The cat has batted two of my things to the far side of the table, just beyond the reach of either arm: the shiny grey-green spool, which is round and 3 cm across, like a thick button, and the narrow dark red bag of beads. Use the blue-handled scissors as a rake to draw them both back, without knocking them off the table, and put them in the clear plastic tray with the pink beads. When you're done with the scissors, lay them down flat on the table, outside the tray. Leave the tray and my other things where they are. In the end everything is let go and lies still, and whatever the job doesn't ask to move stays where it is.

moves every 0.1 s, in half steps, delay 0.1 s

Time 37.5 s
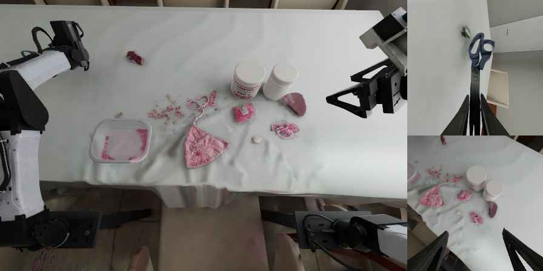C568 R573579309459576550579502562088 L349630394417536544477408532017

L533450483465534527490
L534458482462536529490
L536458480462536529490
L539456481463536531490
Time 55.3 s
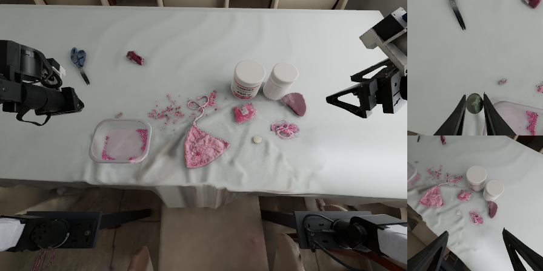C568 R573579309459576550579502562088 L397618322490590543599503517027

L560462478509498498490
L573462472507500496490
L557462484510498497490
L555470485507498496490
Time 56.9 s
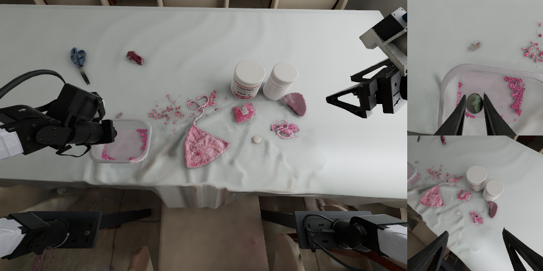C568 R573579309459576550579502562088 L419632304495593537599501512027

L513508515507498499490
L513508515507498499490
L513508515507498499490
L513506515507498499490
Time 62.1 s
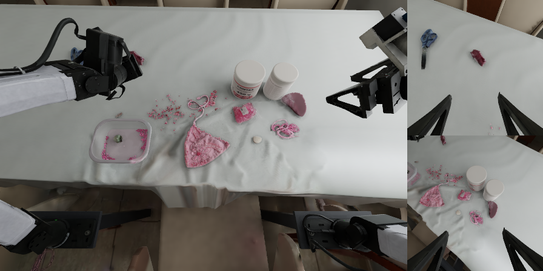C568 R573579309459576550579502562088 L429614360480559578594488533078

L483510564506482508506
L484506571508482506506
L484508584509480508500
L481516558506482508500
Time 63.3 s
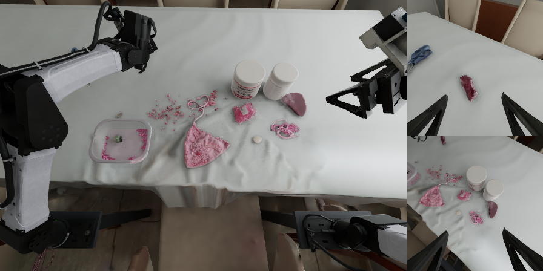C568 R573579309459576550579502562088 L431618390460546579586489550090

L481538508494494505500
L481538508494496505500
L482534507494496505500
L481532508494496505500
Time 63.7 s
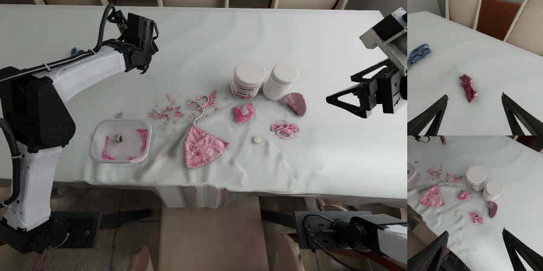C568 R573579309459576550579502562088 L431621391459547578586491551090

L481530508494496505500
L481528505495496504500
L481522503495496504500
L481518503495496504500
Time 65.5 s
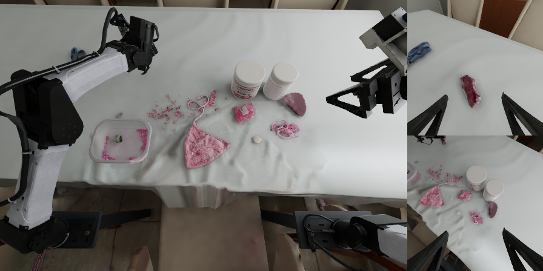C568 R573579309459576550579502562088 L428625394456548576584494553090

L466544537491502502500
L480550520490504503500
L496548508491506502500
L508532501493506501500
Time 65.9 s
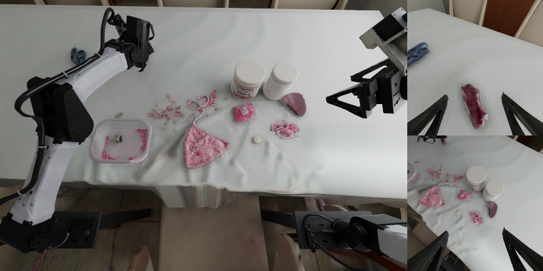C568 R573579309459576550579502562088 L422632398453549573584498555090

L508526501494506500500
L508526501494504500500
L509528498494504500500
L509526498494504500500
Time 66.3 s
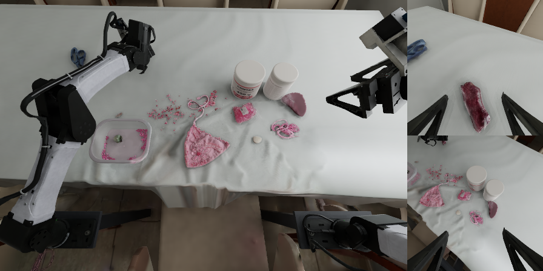C568 R573579309459576550579502562088 L422634399453550573584499555090

L507526496494504500500
L506528498494504500500
L507532496494504500500
L507536496493504501500
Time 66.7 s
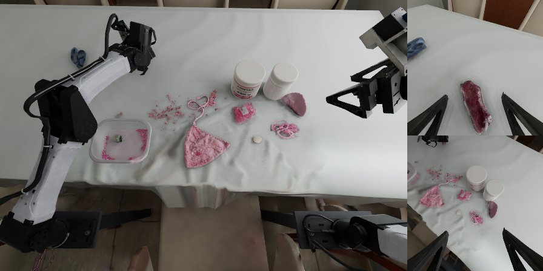C568 R573579309459576550579502562088 L422636398453551572584500555090

L507530496494504500500
L507522499494504500500
L507514499
L507512499
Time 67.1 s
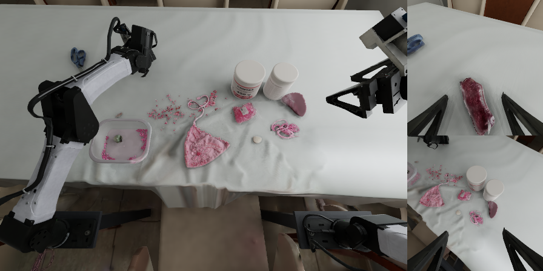C568 R573579309459576550579502562088 L422638398453552571584501555090

L507512499
L507512499
L507512499
L506510498
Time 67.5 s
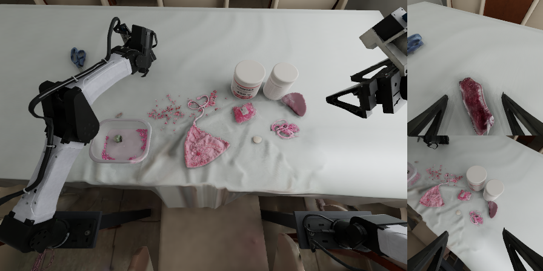C568 R573579309459576550579502562088 L422639398454552571584501554090

L504506499
L503502497
hold
hold
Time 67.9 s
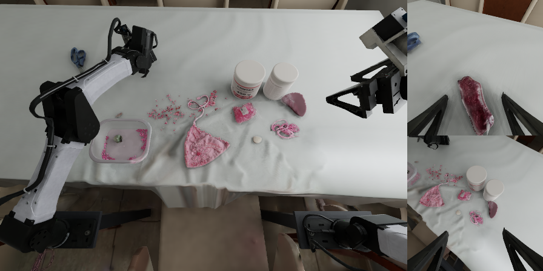C568 R573579309459576550579502562088 L423639398454553571585501553090

L499502498500500500460
L499502498500500500460
L500502497500500500460
L499498498500500500460
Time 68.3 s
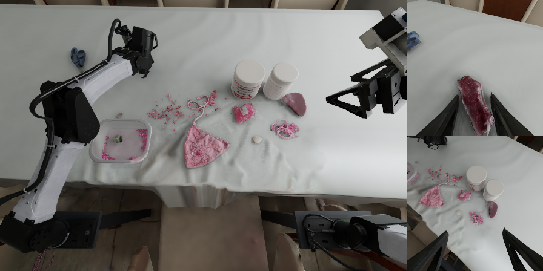C568 R573579309459576550579502562088 L423641398454553571585502553040

L500492500500500500460
L500494500500500500472
L502494499502500499472
L500494500500500500472
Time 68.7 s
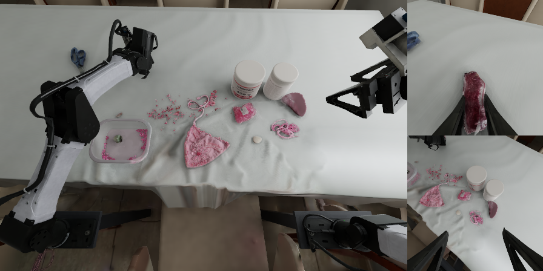C568 R573579309459576550579502562088 L423641398454553571585502553029

L500494500
L500494500
L501492502
L501492502
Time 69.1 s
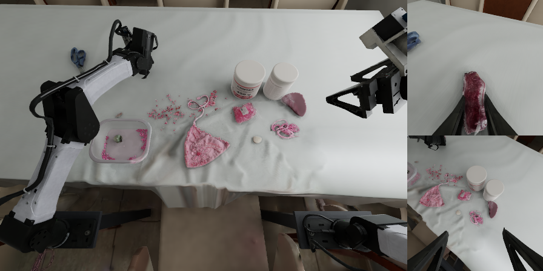C568 R573579309459576550579502562088 L422641398454553571585502553029

L501492502
L503492503
L503494503
L503494503
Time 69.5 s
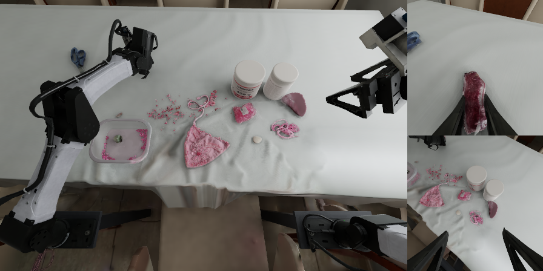C568 R573579309459576550579502562088 L422641397454553571585503553029

L501494504
L501494504
L501494504
L500494503
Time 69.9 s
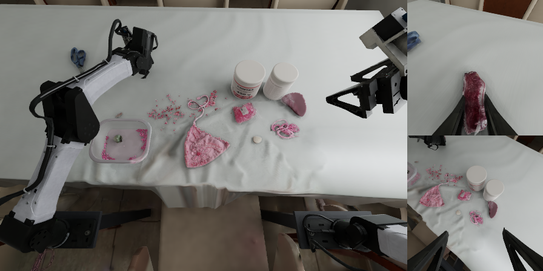C568 R573579309459576550579502562088 L423641398454554571585503553029

L500494503
L498496501
L498494501
hold
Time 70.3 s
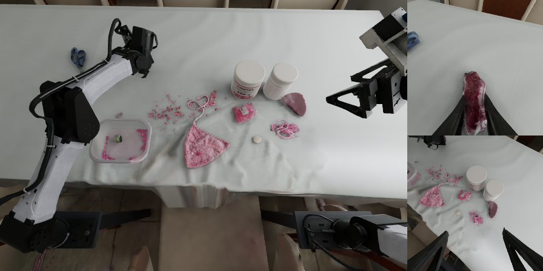C568 R573579309459576550579502562088 L423640398455554571585502553029

hold
L498454504509498498490
L501408507516498494490
L504378483518504493490
L506350458516508491490
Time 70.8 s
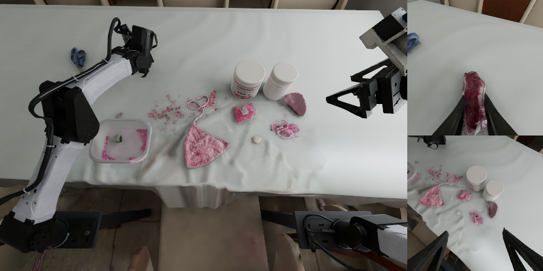C568 R573579309459576550579502562088 L423636398455551573585499553029

L507370431506514492490
L514408420498520494490
L520460409486524499490
L520498434483520501490
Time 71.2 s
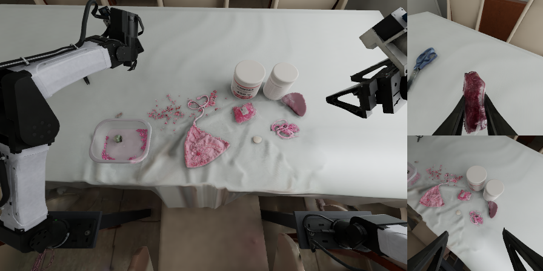C568 R573579309459576550579502562088 L422617387461550577587493548029

L519506432484520500490
L515498422484522500490
L515484406484524500490
L517468436493520498490
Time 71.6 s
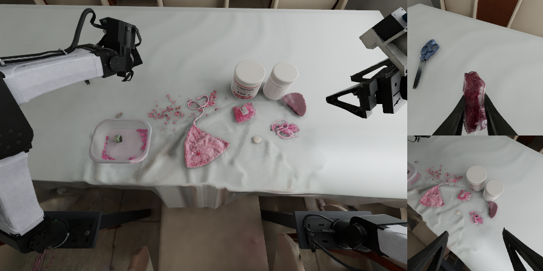C568 R573579309459576550579502562088 L423621377466557575591499542029

L520468436493520495490
L515482425487520498490
L514494405483524499490
L516492429489520499490
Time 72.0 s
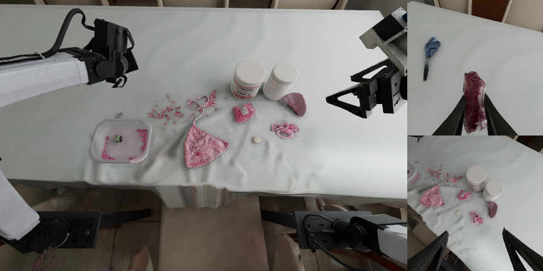C568 R573579309459576550579502562088 L425617365474561574594499534029

L515490427489520499490
L514494417486520499490
L513496400482524500490
L513494429489520499490
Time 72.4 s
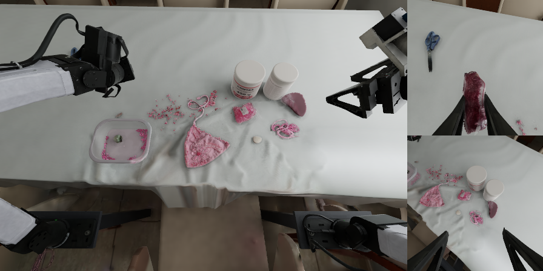C568 R573579309459576550579502562088 L426616356479565573596500527029

L513492429489520499490
L511500417484520500490
L511504399482524500490
L512498427489520499490
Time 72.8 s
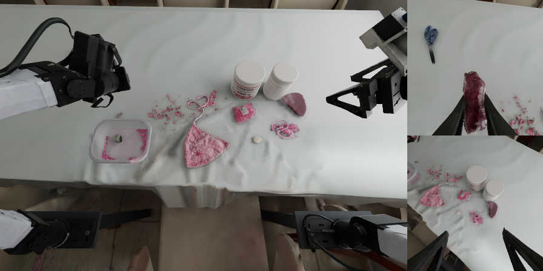C568 R573579309459576550579502562088 L427614345485570570598501519029

L511498426489520499490
L509506414484520500490
L510508397480524501490
L511504426486518499490
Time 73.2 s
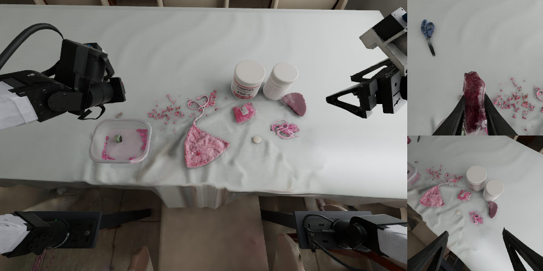C568 R573579309459576550579502562088 L428612331492574566600502510029

L512502427487518498490
L509510414484520500490
L509512396482524500490
L508506425487518498490
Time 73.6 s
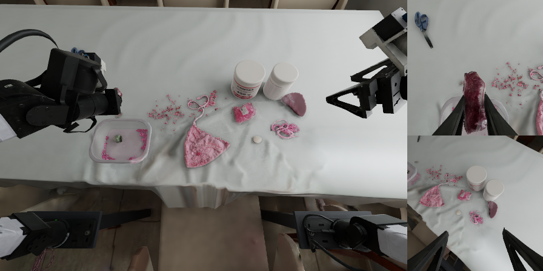C568 R573579309459576550579502562088 L430610322497578563600502503029

L509510427486520499490
L507522415482522500490
L509528399477526501490
L507548415483520499490
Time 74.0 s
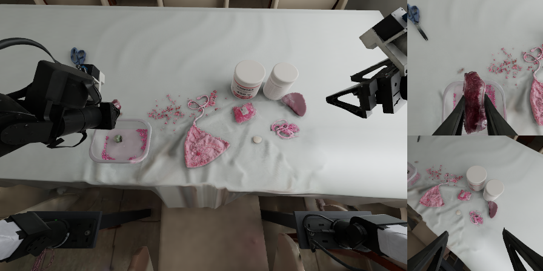C568 R573579309459576550579502562088 L431610309503582557600501492029

L507572434489514499490
L501578449488510502490
L496578461490506503490
L496570477493504501490
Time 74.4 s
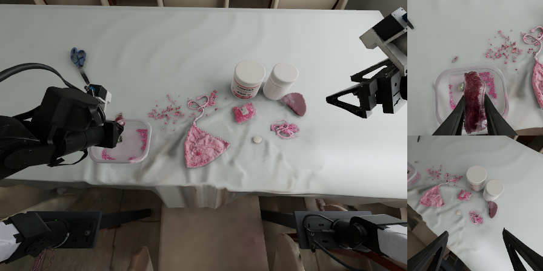C568 R573579309459576550579502562088 L432617303507583555599501487029

L495570478493502501490
L492572475490502503490
L492562475488502505490
L492556475488502505490
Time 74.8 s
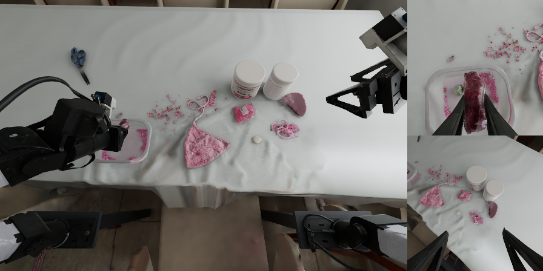C568 R573579309459576550579502562088 L432623303508582557599500487029

L493550477490502503490
L493550477490502503490
L493550477490502503490
L492550478490502503490
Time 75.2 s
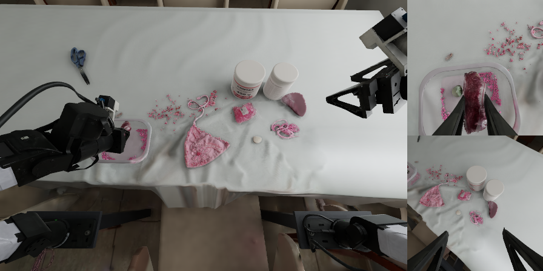C568 R573579309459576550579502562088 L433627303508582556599500486029

L491550476490502503490
L492548475488502505490
L492542475488502505490
L491534476490502503490
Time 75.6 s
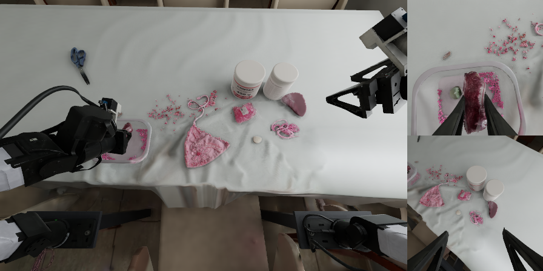C568 R573579309459576550579502562088 L433630303507583556599500486029

L491530476491502502490
L492530478491502502490
L492528478491502502490
L496522483493502501490
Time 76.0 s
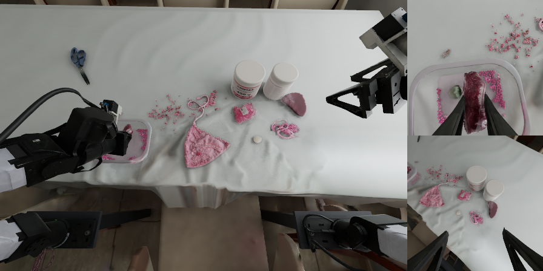C568 R573579309459576550579502562088 L432631302507583555599500486029

L498514488
L499510493
L500504497
hold
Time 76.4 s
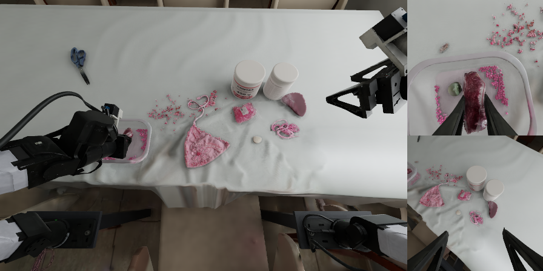C568 R573579309459576550579502562088 L431633300508585553599500485029

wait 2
L500500500500500500520
L500500500500500500520
L500500500500500500517
hold
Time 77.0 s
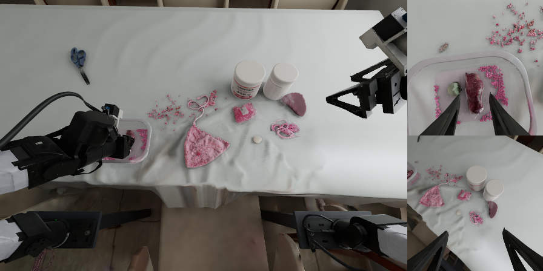C568 R573579309459576550579502562088 L432633300508585553599500485047

hold
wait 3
L503462503511500491500
L506422508523500483500
L506388510533500474505
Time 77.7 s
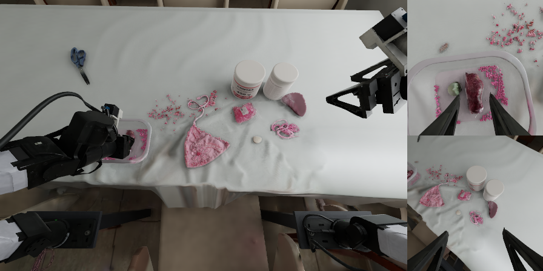C568 R573579309459576550579502562088 L432630300510583556599498485048

L505374512536500472505
L482388507527498480508
L463402505520498486506
L443416506506496495512
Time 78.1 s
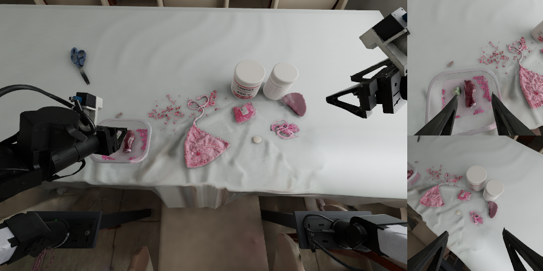C568 R573579309459576550579502562088 L431613301519571568598487485057

L434420511501498502509
L440422516498500504500
L440422516498504504509
L436424514498504504509
